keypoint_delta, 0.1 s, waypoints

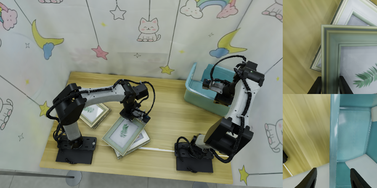R 377 749 369, -10 98 19, 43 -13 89, 54. L -42 883 304, 11 96 -25, -57 -14 -81, 27. Camera 955, 0 89 46, 100 -1 0

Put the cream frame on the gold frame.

R500501499499501499504498506 L476457509521503522488495480
